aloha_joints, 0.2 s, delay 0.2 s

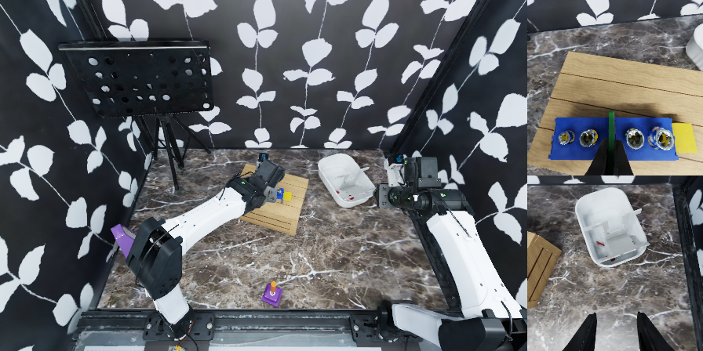R joints -1 68 72 -55 -1 0, 316 -300 248, 62 1 -78, 1 -100 -1, 39. L joints -41 96 80 -34 -23 -26, 382 64 189, 69 -8 -72, -11 -99 0, 4. Camera -120 63 871, 63 0 -78, 1 -100 1
[-0.723, 1.684, 1.397, -0.597, -0.408, -0.448, 0.04, -0.011, 1.187, 1.262, -0.954, -0.012, -0.008, 0.43]

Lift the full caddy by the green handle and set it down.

[-0.675, 1.631, 1.500, -0.703, -0.296, -0.473, 0.00, -0.011, 1.187, 1.262, -0.954, -0.012, -0.008, 0.44]
